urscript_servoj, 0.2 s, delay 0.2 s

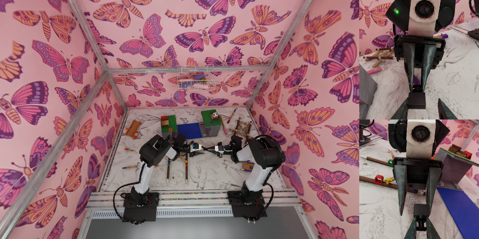R joints 5 106 24 54 -75 -49, 275 -116 80, 14 98 -12, 93 -9 36, 12. L joints -38 123 49 59 55 29, 272 -84 76, -7 -99 -15, -95 11 -28, 36. Camera -121 73 886, 64 0 -77, -2 -100 -1
servoj([0.0900, 1.8510, 0.4219, 0.9410, -1.3121, -0.8500]) # right
rq_move(223) # right
servoj([-0.6685, 2.1498, 0.8488, 1.0291, 0.9554, 0.5095]) # left
rq_move(156) # left

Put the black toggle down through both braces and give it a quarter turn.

servoj([0.0900, 1.8510, 0.4219, 0.9410, -1.3106, -0.8500]) # right
rq_move(255) # right
servoj([-0.6691, 2.1481, 0.8663, 1.0430, 0.9452, 0.4986]) # left
rq_move(153) # left
